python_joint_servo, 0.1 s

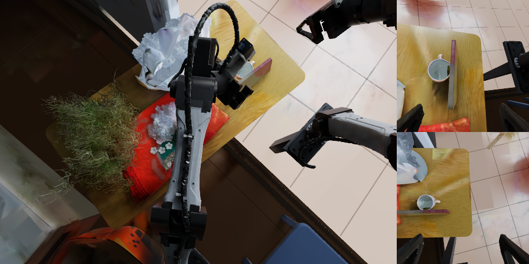R joints -32 65 74 -71 -12 -21, 235 -417 254, 50 -8 -86, -15 -99 0, 93. L joints -52 142 141 -59 36 29, 276 -208 160, -22 -68 -70, -97 10 21, 92. Camera 180 40 795, 11 -12 -99, -71 -70 0
right.servo_j([-0.567, 1.142, 1.298, -1.232, -0.208, -0.361])
right.gripper.move(0.093)
left.servo_j([-0.912, 2.484, 2.465, -1.032, 0.625, 0.505])
left.gripper.move(0.092)

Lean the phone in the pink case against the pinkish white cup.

left.servo_j([-0.912, 2.484, 2.465, -1.031, 0.625, 0.505])
left.gripper.move(0.093)
